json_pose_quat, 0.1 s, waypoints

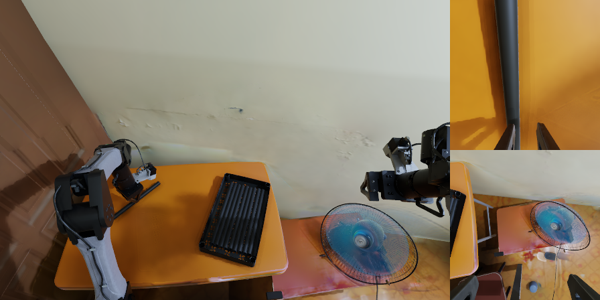R 283 -353 310, 49 -1 -87, 0 -100 1, 92. L 369 405 46, -3 -3 -100, -61 -80 4, 23. Camera -85 34 819, 68 4 -73, 6 -100 0
{"right": {"position": [0.283, -0.353, 0.310], "rotation": [0.003, 0.967, 0.002, 0.253], "gripper": 0.092}, "left": {"position": [0.369, 0.405, 0.046], "rotation": [0.017, 0.947, -0.320, -0.009], "gripper": 0.023}}

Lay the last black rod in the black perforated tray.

{"left": {"position": [0.367, 0.421, 0.058], "rotation": [-0.003, 0.945, -0.327, 0.000], "gripper": 0.022}}
